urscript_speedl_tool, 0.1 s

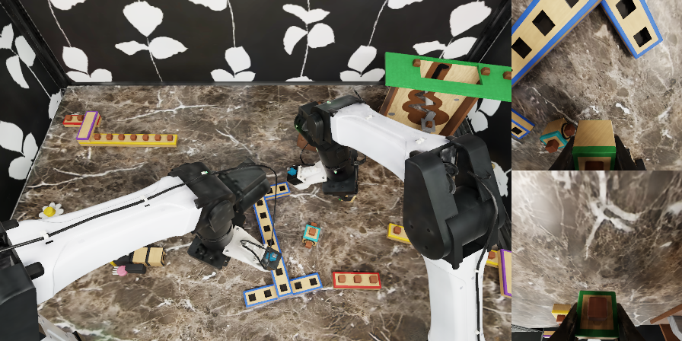R 202 666 358, 36 93 -6, 20 -1 98, 31. L -70 631 212, 0 100 3, -41 2 -91, 31. Camera 712, -1 85 53, 100 1 0

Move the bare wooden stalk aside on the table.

speedl(in_tool([0.000, 0.000, 0.000, 0.00, 0.00, 0.00]), a=5) # right
rq_move(255) # right
speedl(in_tool([0.000, 0.000, 0.000, 0.00, 0.00, 0.00]), a=5) # left
rq_move(255) # left
